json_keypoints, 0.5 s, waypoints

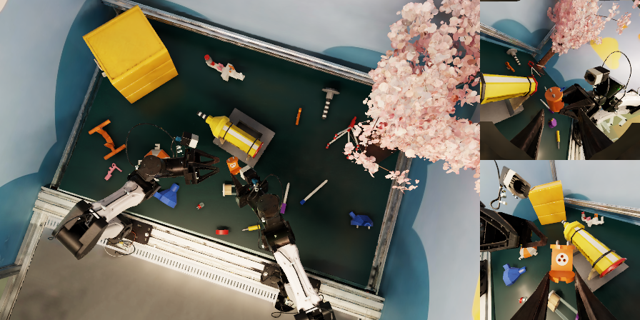R 283 -28 189, 56 74 -36, 74 -65 -18, 35. L 286 48 217, 37 -93 1, -64 -24 73, 52. Camera 173 -67 1404, 12 4 -99, 30 -95 0
{"right": {"points": [215.0, -117.1, 232.6, 262.0, -10.0, 194.2, 303.0, -45.7, 184.4]}, "left": {"points": [241.8, 159.5, 215.6, 262.7, 39.1, 243.1, 308.9, 56.6, 191.0]}}

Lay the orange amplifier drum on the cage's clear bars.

{"right": {"points": [205.6, -115.9, 229.9, 262.5, -14.4, 198.7, 278.4, -26.2, 195.8]}, "left": {"points": [238.7, 160.1, 217.5, 259.0, 39.8, 245.7, 305.7, 56.9, 194.2]}}
